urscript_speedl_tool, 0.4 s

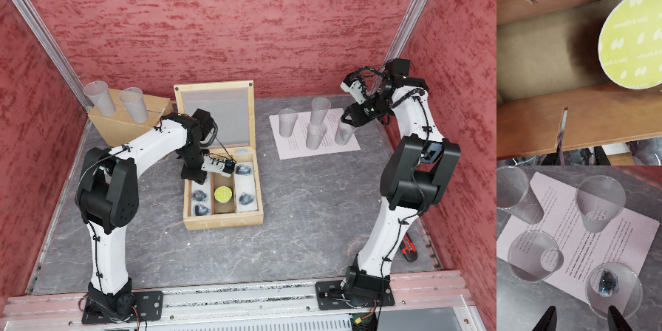R 314 658 620, -33 82 46, 83 2 56, 40. L -153 764 457, 6 100 -2, -11 -1 -99, 25. Camera 821, -1 83 55, 100 1 0

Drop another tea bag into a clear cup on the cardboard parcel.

speedl(in_tool([-0.006, -0.068, 0.010, 0.07, -0.09, -0.18]), a=5) # right
rq_move(146) # right
speedl(in_tool([-0.017, -0.001, -0.108, 0.04, 0.03, -0.05]), a=5) # left
rq_move(255) # left
